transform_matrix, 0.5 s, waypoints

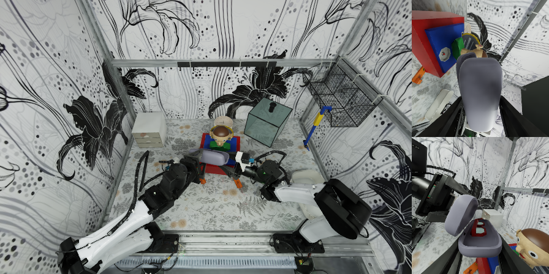R 261 18 270, 35 92 18, 91 -38 17, 54. L 254 102 290, 84 -50 -22, 34 17 92, 56. Camera -137 80 901, 63 1 -77, 0 -100 -1
right matrix: -0.225 0.910 0.349 0.261 -0.104 -0.378 0.920 0.018 0.969 0.170 0.180 0.270; gripper: 0.054
left matrix: 0.422 0.343 0.839 0.254 0.849 0.175 -0.498 0.102 -0.318 0.923 -0.217 0.290; gripper: 0.056

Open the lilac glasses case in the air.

right matrix: -0.177 0.900 0.399 0.265 -0.147 -0.425 0.893 0.015 0.973 0.099 0.208 0.277; gripper: 0.038
left matrix: 0.431 -0.023 0.902 0.249 0.855 0.329 -0.400 0.104 -0.288 0.944 0.161 0.302; gripper: 0.040
